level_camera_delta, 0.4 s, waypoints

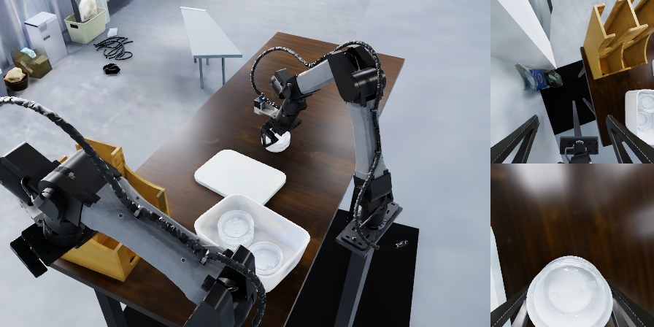R 94 910 1184, -28 93 23, 64 1 77, 92. L -309 611 498, -38 87 32, 63 -1 78, 93. Camera 939, 0 65 76, 100 0 0

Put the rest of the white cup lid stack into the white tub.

R505503494498502497491 L500500500
